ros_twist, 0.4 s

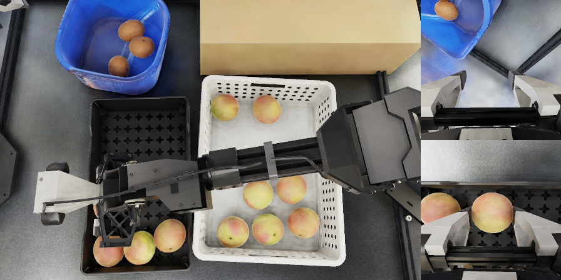R -64 170 45, -4 38 -92, 100 3 -3, 50. L 246 324 183, 43 -25 -87, -34 85 -41, 61. Camera -127 -1 691, 28 -3 -96, -1 -100 2

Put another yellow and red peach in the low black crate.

right_twist: {linear: {x: 0.002, y: 0.000, z: -0.019}, angular: {x: 0.00, y: 0.01, z: -0.01}}
right_gripper: {position: 0.061}
left_twist: {linear: {x: 0.000, y: 0.000, z: 0.000}, angular: {x: 0.00, y: 0.00, z: 0.00}}
left_gripper: {position: 0.060}
